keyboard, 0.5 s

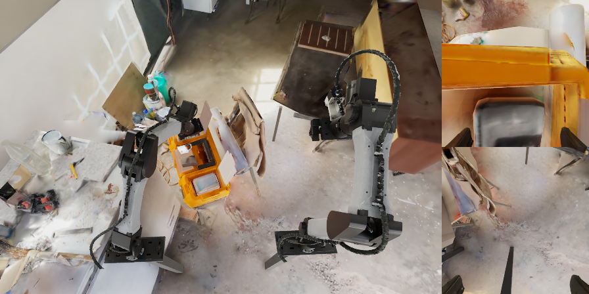R 320 616 429, -1 90 44, 100 -1 3, 93. L -163 917 662, 7 87 48, 92 -24 31, 78. Camera 926, -2 85 53, 100 3 0

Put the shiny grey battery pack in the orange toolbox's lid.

L> d2 r27 w4 i2 l1 x3
